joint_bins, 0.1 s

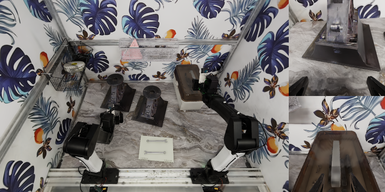R joints 2 99 71 9 -2 -1, 534 -292 242, 95 4 -32, 4 -100 0, 42. L joints -8 95 20 51 -11 -1, 382 280 63, 92 6 -40, 4 -100 -6, 93. Camera -131 64 893, 63 0 -78, 0 -100 1

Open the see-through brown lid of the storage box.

128 131 128 130 127 128 98 128 128 128 128 128 128 254
